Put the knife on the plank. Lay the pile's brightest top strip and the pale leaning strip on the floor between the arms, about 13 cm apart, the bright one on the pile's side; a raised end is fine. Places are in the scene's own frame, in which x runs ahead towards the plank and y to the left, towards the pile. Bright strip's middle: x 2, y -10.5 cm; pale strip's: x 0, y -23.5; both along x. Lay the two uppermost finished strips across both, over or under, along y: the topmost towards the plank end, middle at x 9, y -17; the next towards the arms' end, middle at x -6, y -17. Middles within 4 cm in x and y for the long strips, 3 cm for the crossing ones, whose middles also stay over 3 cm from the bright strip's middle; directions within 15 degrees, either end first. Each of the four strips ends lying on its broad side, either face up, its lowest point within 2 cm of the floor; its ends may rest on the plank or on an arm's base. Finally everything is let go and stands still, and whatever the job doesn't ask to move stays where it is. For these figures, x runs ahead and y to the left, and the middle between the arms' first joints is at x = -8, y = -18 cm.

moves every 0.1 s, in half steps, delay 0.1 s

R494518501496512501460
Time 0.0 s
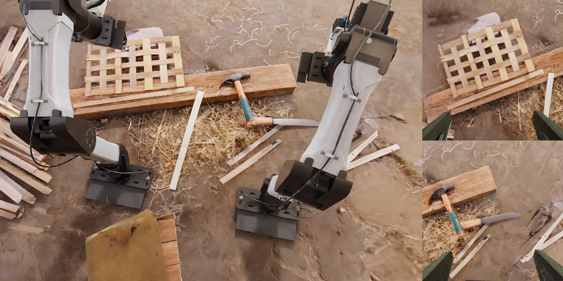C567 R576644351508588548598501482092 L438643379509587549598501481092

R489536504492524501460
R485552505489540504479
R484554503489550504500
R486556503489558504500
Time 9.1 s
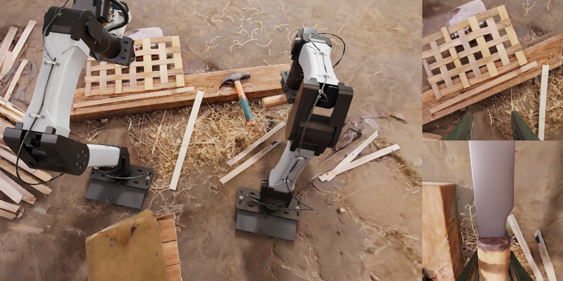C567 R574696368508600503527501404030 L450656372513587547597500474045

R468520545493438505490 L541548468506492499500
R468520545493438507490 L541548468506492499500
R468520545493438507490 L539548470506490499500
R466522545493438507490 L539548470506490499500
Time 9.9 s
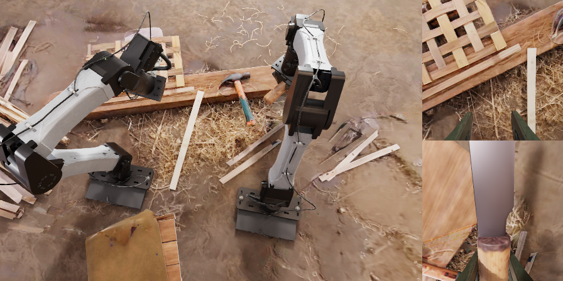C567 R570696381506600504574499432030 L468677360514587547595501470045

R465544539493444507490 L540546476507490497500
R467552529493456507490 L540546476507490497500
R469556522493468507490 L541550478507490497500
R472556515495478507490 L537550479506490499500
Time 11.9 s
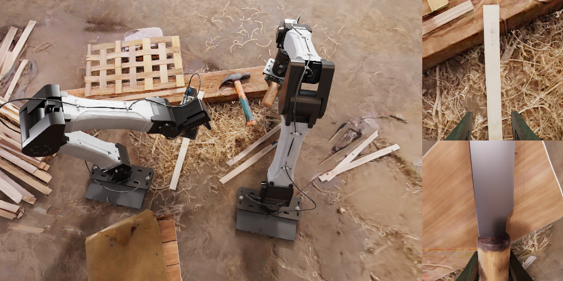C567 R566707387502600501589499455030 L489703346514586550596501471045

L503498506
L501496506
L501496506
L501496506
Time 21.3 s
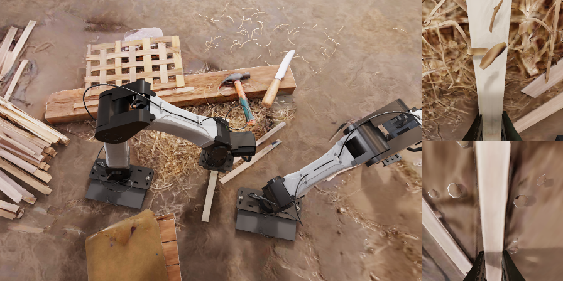C567 R643721323498600499536500407020 L511720314500600502598501480021

R509484502 L495506497
R509470502 L498502498
R511460504
R515454505501500494490
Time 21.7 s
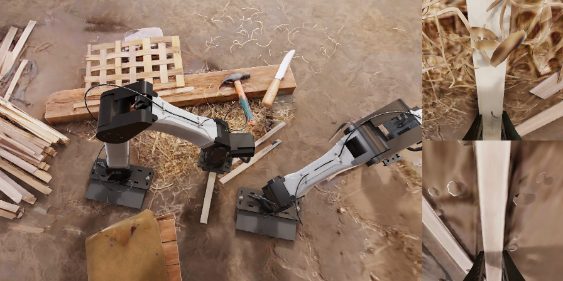C567 R642720322496600498536500407020 L510720313499600500598501480021

R518454507502500491490
R518458507502500491490
R518456507502500491490
R518454507502500489490
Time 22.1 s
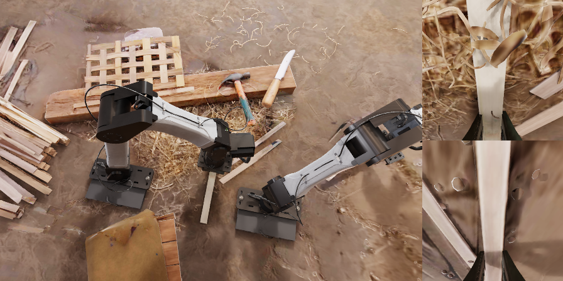C567 R642718322494600498536500407020 L510721313499600500598501480021

R518452507504500489490
R515450505502500489490
R518448507504500489490
R520452509504500487490
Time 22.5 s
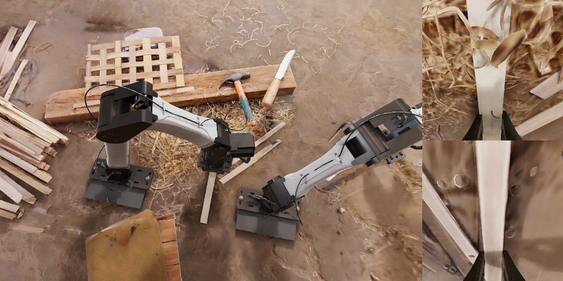C567 R642716322493600497536500407020 L510721313499600500598501480021

R520456507504500487490
R518458507504500487490
R518458507504500487490
R518458507504500487490
R518458507504500487490
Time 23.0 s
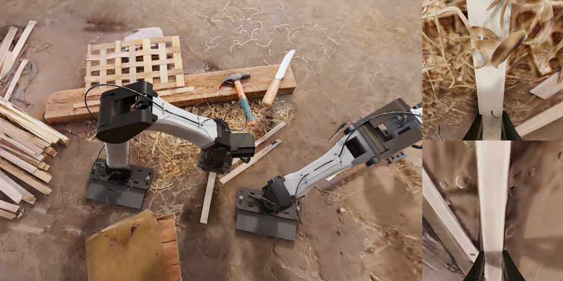C567 R643715323495600498536500407020 L510721313499600500598501480021

R515462505504500489490
R511472504502500491490
R505486503
hold
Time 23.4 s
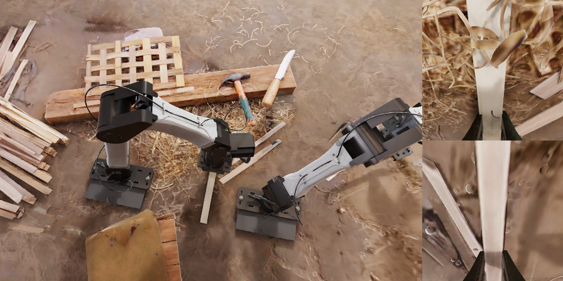C567 R645710323499600500536500407020 L510721313499600500598501480021

hold
hold
hold
R483488507500492500490 L500500500500500500524
R466476514500484500490 L500500500500500500524
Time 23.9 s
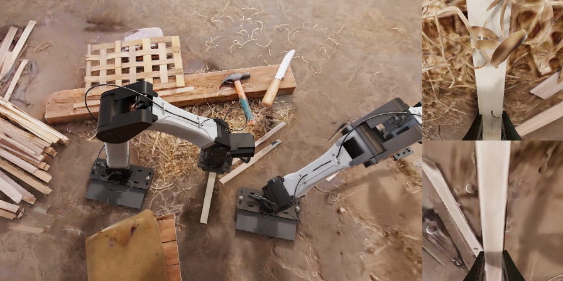C567 R644710323499600500536500407020 L510721313499600500598501480024

R447458520500474500490 L498500500500500500519
R430452527500466502490
R435468524498466502490
R433478523497464505490 L498478502
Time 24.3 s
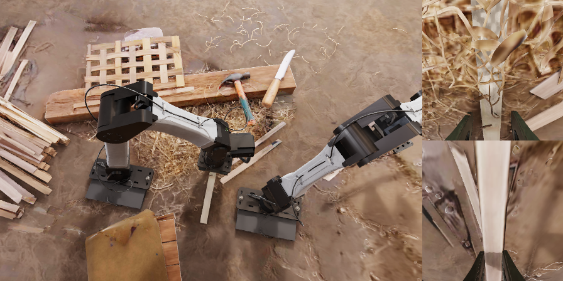C567 R637700327501600501546500411020 L510721313499600500598501480044

R423482522497462507490 L496458503
R434490518497466505490 L500454502
R438492518498466502490 L510430512502498489485
R438498516497466505490 L508408521503496485485
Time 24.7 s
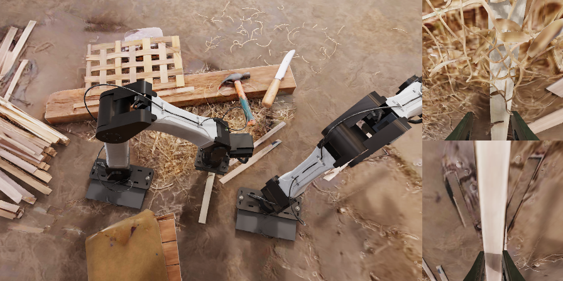C567 R629695331501600501558500419020 L506718313492600500598507480037

R436504516495466507490 L505400528503494483493
R432506519495466505490 L497402537505490483500
R430508519495464505490 L486410545506490487500
R434508516495466505490 L484420544506490487500
